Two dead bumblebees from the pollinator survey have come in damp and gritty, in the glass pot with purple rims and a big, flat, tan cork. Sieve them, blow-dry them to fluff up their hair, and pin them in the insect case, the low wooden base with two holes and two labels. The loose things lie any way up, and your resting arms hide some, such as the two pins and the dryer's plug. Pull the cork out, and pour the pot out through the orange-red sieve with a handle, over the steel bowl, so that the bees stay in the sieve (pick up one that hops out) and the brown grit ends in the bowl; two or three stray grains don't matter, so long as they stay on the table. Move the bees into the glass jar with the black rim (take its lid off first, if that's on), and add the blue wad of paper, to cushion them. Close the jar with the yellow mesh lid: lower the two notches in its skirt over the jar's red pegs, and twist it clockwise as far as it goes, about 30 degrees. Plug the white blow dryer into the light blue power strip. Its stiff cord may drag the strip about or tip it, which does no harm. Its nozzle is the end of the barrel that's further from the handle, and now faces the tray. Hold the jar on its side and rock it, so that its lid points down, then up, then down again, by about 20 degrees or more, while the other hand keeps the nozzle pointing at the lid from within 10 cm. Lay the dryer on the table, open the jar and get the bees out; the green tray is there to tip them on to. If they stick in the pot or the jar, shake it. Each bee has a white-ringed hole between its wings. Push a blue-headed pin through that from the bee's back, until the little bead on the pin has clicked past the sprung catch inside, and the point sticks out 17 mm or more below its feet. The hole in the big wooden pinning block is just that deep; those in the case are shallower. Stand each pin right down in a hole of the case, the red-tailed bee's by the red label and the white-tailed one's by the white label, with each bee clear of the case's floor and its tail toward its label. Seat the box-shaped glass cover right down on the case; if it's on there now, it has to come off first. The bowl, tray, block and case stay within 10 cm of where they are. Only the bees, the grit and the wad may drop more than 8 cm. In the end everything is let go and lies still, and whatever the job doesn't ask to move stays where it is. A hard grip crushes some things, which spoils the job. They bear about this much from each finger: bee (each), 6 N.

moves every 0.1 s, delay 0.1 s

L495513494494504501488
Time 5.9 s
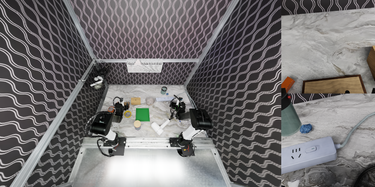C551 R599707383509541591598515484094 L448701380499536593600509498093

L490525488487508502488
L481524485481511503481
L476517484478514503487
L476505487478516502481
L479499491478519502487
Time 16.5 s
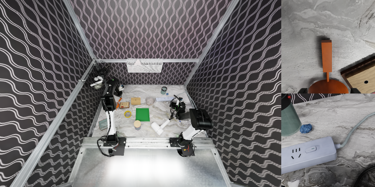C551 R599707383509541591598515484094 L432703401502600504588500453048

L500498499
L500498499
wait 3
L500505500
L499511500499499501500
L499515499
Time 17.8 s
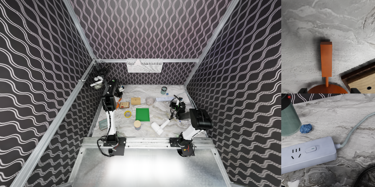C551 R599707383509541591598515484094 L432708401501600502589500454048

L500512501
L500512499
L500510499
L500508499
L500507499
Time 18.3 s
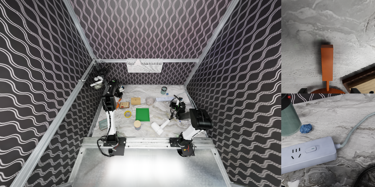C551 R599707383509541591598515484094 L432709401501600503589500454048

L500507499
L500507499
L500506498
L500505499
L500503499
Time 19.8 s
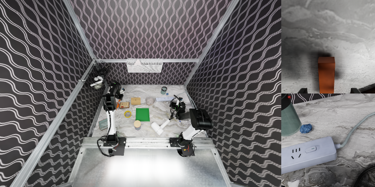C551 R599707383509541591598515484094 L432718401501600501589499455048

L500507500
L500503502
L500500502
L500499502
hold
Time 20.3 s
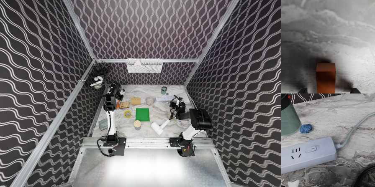C551 R599707383509541591598515484094 L432721401501600501589499455048

hold
hold
L500499500499500501494
L500499500499500501494
L500499500500500501488
L500499500500500500488
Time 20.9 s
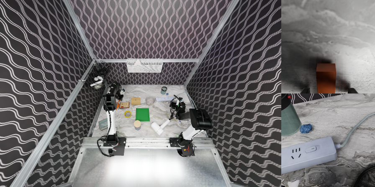C551 R599707383509541591598515484094 L432721401500600501589500455041

L499498501500500500488
L499499500500500500488
L499498501500500500488
L500499500500500500488
L500500500500500500489
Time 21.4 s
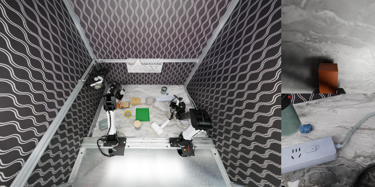C551 R599707383509541591598515484094 L432720401500600501589500455018

L500500500500500500491
L500500500500500500494
L500500500500500500494
L500500500500500500504
hold
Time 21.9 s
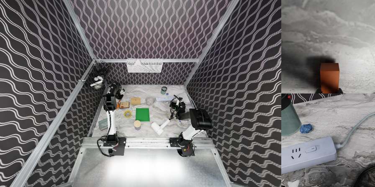C551 R599707383509541591598515484094 L432720401500600501589500455015

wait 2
R488501490496498504493 L501489500
R476502481493495508493 L501477501501501500500
R470502475491494510500 L501469502
R466494473489493512492 L507471501505504501500
R467491473486492513492 L512474499507508502500
R469489474485493513495 L516477498509510503500
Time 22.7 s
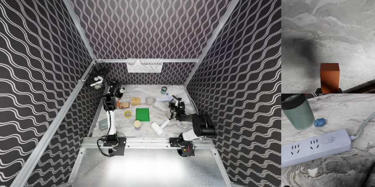C551 R591704377501546589597522488082 L433715402500600502589501454015

R468485476484492513492 L518469500515512504500
R467485477482492514492 L519463501519513504500
R468485476482492513500 L517463500520512504500
R467484475482492513492 L518464502522513504500
R466484473481492514492 L518468501522513504500
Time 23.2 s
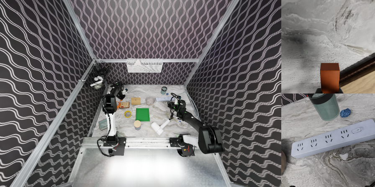C551 R579692371484556581593536494069 L441709396498599513581509442015

R468483474482492513500 L518471500521512503500
R468481474483492513492 L519469501522512503500
R467479473483492514492 L519468502524513503500
R468479474484492513500 L519468502523512503500
R468476474484492513492 L520467502524512503500
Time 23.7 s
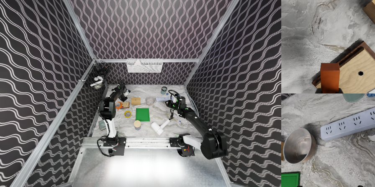C551 R567682365467564569587550495058 L449705390498596529571522433015

R467474474484492514493 L521466503524512502500
R469476475485492513500 L519468501523511502500
R468477474484492513494 L520467500523512502500
R468478474483491513494 L521466500524512502500
R469480475483492513500 L521467500523511501500
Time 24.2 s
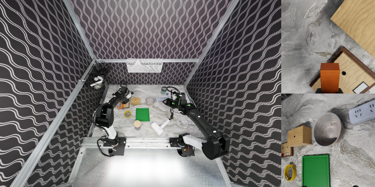C551 R556671360452566558579561496047 L456700386501589545562535430015

R468478475484491513500 L522466499524511500500
R467477474483491513500 L522465499525510500500
R469477476484491513500 L521466499524510500500
R469475476484492513500 L522463499525510499500
R468475475484492513500 L523462499526510499500
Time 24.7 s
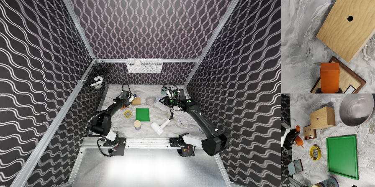C551 R544661354437565543569572493046 L465694381508580560552548429015

R469476476485492512500 L521464498525509498500
R468474477484491514500 L524461496526509497500
R468473478483490515500 L525459495528510497500
R473477481485491513500 L522461497525508497500
R483485485489494508500 L525457495527509495500
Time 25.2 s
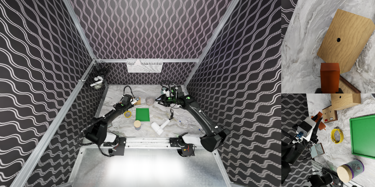C551 R533651349424559528558581488046 L474689375517567573543561434016

R492493488492496505500 L527454493529509494500
R496496490494497502500 L520460495525507495500
R497498492496497502500 L523456493526507493500
R497498494497498501500 L525452493528507492500
R497498494498498501500 L519458493524505493500
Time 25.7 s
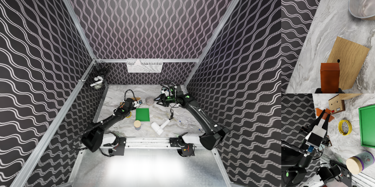C551 R530648347420556522554583484046 L483682370528550582537573442016

R498498495 L523454489526506491500
R498498497 L523450488528506489500
R499499498 L517455490524505490500
L521451487525506488500
L522446485527505486500
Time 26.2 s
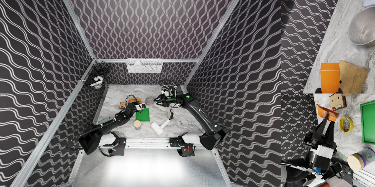C551 R529648345420556520554583484046 L494676365540533586535581453016

L518452486525504487500
L518451483524504486500
L515451485524503485500
L514455485522503485500
L509464489518502488500
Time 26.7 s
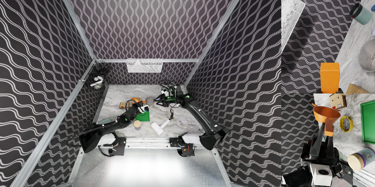C551 R529648345420556520554583484046 L503667359550511586540585466016

L506471491516501488500
L505476491515500488500
L506481489514501489500
L504480490513501489500
L501476491513500489500
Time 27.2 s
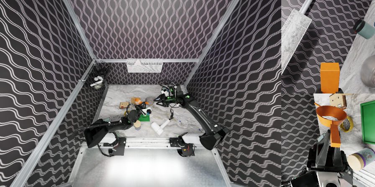C551 R529648345420556520554583484046 L509666356554500584543586473016

L500474491512500489500
L500477491512500489500
L499480491511500490500
L498482492510500491500
L496480493509500491500
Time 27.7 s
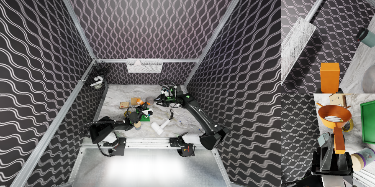C551 R529648345420556520554583484046 L513666354555491583547586478016

L494478494508500491500
L493480495507499492500
L493482495506499494500
L493484495505499495500
L493485495505500495500
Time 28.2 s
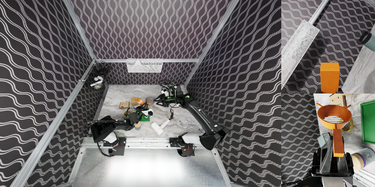C551 R529648345420556520554583484046 L513664353555488583549585480016

L494485495505500495500
L495485496504500495500
L496486497504500495500
L497489498502500497500
L499496499
